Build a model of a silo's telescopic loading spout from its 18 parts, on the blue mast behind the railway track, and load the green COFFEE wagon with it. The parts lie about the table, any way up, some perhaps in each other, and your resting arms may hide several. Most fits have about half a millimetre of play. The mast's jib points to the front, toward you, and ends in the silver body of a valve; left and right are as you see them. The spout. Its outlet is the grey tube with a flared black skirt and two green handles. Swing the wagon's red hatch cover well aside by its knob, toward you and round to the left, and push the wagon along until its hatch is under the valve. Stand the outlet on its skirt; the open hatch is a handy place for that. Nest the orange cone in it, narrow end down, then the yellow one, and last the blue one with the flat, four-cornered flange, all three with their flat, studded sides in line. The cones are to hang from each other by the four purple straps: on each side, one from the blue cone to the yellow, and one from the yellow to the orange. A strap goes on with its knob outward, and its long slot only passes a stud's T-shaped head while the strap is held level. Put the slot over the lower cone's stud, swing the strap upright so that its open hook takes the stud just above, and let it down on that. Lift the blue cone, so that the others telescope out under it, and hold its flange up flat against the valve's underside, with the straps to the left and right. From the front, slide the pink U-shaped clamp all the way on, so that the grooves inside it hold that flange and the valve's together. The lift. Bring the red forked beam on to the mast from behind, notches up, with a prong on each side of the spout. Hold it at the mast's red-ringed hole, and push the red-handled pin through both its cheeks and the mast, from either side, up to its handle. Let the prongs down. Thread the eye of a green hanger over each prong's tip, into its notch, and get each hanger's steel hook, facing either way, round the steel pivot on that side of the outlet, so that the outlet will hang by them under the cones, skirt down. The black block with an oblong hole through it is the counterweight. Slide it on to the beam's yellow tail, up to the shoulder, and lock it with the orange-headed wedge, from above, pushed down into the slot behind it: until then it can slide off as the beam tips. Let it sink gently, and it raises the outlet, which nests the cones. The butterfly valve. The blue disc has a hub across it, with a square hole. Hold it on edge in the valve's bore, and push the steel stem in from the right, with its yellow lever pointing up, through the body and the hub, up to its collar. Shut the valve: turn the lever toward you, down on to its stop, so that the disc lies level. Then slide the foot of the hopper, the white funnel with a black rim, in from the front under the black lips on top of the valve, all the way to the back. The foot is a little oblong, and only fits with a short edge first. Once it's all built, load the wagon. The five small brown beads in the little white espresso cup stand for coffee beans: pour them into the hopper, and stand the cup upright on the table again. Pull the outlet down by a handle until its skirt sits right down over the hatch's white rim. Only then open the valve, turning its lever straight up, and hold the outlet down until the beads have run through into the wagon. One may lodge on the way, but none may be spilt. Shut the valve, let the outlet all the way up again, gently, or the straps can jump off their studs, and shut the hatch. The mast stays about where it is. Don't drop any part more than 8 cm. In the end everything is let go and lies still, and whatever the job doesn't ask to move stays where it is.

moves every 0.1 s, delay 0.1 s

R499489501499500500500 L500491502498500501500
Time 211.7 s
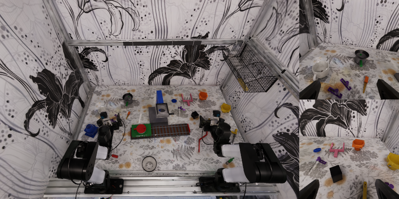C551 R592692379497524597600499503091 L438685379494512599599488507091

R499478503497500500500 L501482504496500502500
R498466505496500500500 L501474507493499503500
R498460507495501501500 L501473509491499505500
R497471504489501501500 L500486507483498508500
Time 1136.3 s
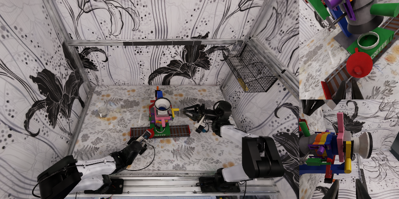C551 R545656367402501519499400499028 L489697349535543583574541447010

L501496502511514511500
L503496503509512508500
L505496504508511506500
L505498505507510505500
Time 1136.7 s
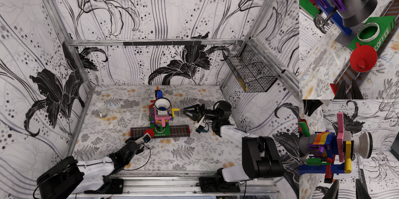C551 R545656367402501519499400499028 L486698350537541583561557445010

L504500504507510505500
L505498504506509504500
L506495502505507501500
L508492501504506498500
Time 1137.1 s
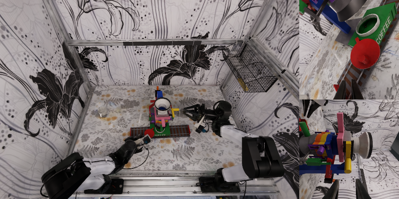C551 R545656367402501519499400499028 L485700352537541583552565445010

L508492500503505497500
L507494499501504496500
L506495499500503496500
L505496499500503496500
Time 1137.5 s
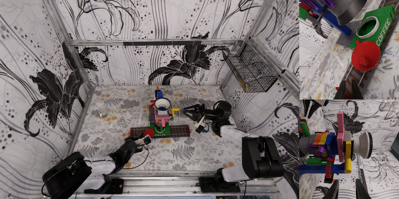C551 R545656367402501519499400499028 L486699352539539583550567445010

L504496499500502496500
L503496500500501497500
L502497500
L501498500
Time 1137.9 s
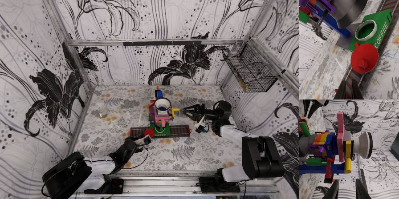C551 R545656367402501519499400499028 L487699352542538582550566444010

L500498501
L500498501
hold
hold
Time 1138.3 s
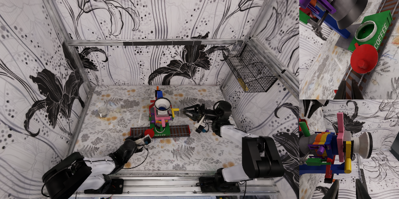C551 R545656367402501519499400499028 L487699352542538582550566444010

hold
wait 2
L505503507
L509505514
L514507520
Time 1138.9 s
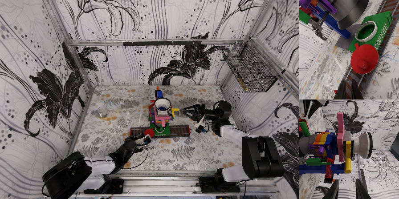C551 R545656367402501519499400499028 L487700352541539582550565444010

L517502523502501498500
L518495517504501497500
L517492511504502497500
L515493503504501499500
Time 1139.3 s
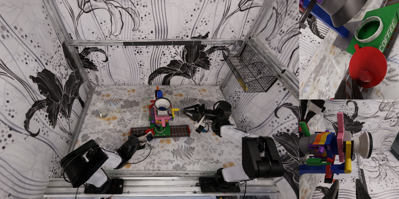C551 R545656367402501519499400499028 L490703358540540582551565444009

L513496499
L513498495502498504500
L510499495502495506500
L509500495502493508500
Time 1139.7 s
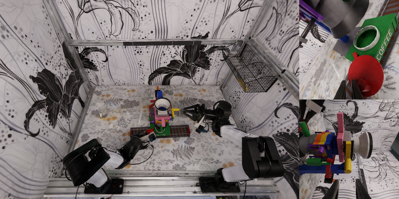C551 R545656367402501519499400499028 L494701357541538583550566445009

L505503495502492510500
L503505496502491511500
L503506496501491511500
L503507497501491511500
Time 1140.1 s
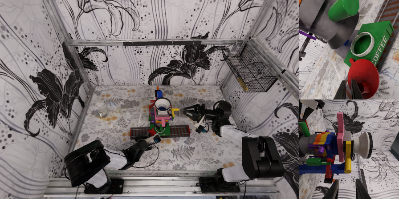C551 R545656367402501519499400499028 L498700355536537586549571449009

L502508497500492511500
L502509497500492512500
L503509497500492512500
L504509496501492512500
